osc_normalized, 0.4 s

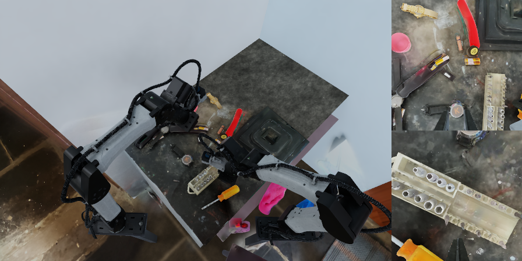R 189 -74 73, 16 35 -92, 93 -36 2, 0. L 330 34 221, 32 -41 -85, -66 -75 11, 15. Camera -107 -3 936, 49 3 -87, 3 -100 -2

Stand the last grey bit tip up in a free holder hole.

[-0.012, 0.000, -0.044, 0.002, -0.004, 0.021, 1.00, 0.000, 0.000, 0.000, 0.000, 0.000, 0.000, 0.67]
